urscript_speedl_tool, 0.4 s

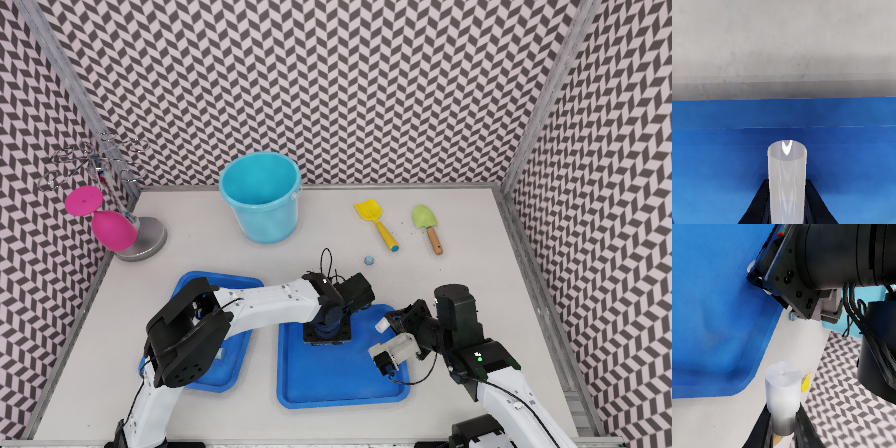R 105 749 363, -57 59 57, -41 -80 43, 15. L -31 865 377, -2 99 17, 100 1 4, 22. Camera 881, -1 77 64, 100 1 0

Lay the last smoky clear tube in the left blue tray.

speedl(in_tool([0.000, 0.000, 0.000, 0.00, 0.00, 0.00]), a=5) # right
rq_move(219) # right
speedl(in_tool([-0.005, -0.010, -0.031, 0.02, -0.07, 0.13]), a=5) # left
rq_move(210) # left
